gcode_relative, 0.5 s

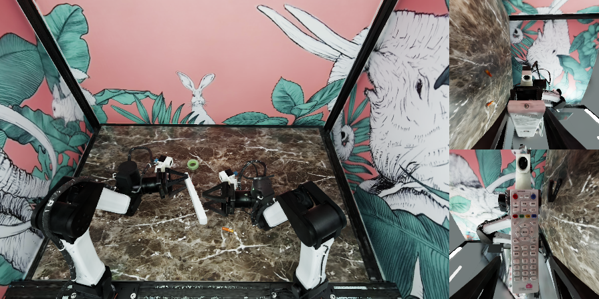R 255 -4 159, -2 100 0, 0 0 -100, 71. L 326 77 158, 16 -99 -4, 1 -3 100, 48. Camera -122 -56 882, 63 0 -77, 0 -100 1

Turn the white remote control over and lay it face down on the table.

T1 G91 G1 X-0.8 Y-4.4 Z-3.7 A-5.5 B-14.8 C8.7 S76.6
T2 G91 G1 X-2.5 Y6.0 Z-25.1 A19.4 B7.7 C1.3 S37.4
